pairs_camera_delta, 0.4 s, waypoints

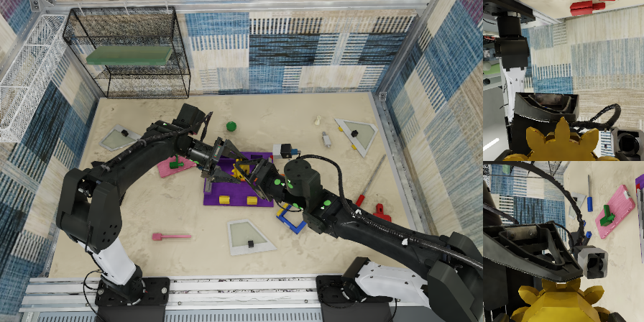R 7 27 759, -77 -33 54, 34 51 79, 61. L -5 24 768, 91 40 11, 33 -85 41, 60. Camera 898, -2 -51 -86

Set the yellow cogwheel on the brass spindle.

R: position x=+0 y=-1 z=+0 rotation rx=-0.3 ry=+0.5 rz=+0.4 grip=-3 | L: position x=+0 y=+0 z=+1 rotation rx=-0.2 ry=+0.0 rz=+0.4 grip=-41
